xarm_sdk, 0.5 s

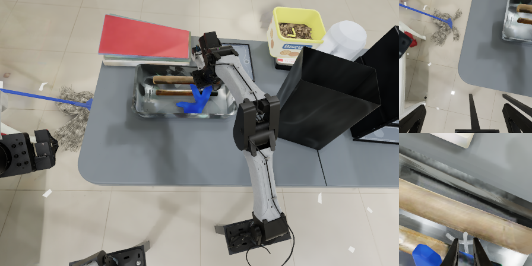R 574 -167 47, 35 8 -93, 23 -97 0, 19. L 269 279 318, 49 2 -87, 0 -100 -3, 94. Camera 75 13 724, 38 -17 -91, -21 -97 9
right.set_servo_cartesian([574.5, -166.9, 47.5, 179.7, -20.9, 13.1])
right.set_gripper_position(174)
left.set_servo_cartesian([269.4, 278.9, 318.0, -178.3, -29.4, -0.8])
left.set_gripper_position(849)

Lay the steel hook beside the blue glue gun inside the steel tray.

right.set_servo_cartesian([574.3, -167.2, 37.4, 179.9, -20.5, 13.1])
right.set_gripper_position(0)
left.set_servo_cartesian([269.3, 278.9, 318.1, -178.4, -29.4, -0.7])
left.set_gripper_position(850)
